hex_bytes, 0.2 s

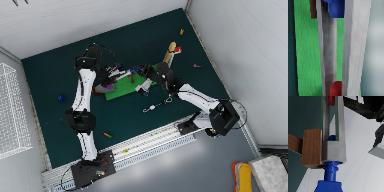R -33 892 368, -82 35 45, -41 -91 -4, 61. L -166 955 334, 44 90 2, 28 -12 -95, 28. Camera 1093, 0 97 25, 100 0 0

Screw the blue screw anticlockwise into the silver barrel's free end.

7FE80A7C87F37FC7FC5398007FC800800800800FFF
